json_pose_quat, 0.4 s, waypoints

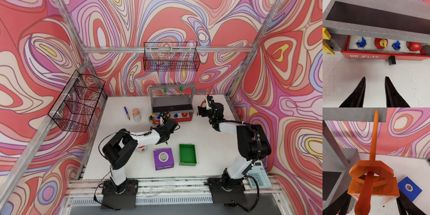R 489 -257 141, 91 12 -39, 14 -99 0, 76. L 360 33 97, 78 -7 -63, 5 -98 17, 35. Camera -140 69 891, 64 -1 -77, -2 -100 -1
{"right": {"position": [0.489, -0.257, 0.141], "rotation": [0.037, -0.830, -0.057, -0.553], "gripper": 0.076}, "left": {"position": [0.360, 0.033, 0.097], "rotation": [0.069, 0.900, 0.059, 0.427], "gripper": 0.035}}

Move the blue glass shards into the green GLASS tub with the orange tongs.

{"right": {"gripper": 0.075}, "left": {"position": [0.391, -0.033, 0.074], "rotation": [-0.019, 0.910, 0.033, 0.414], "gripper": 0.036}}
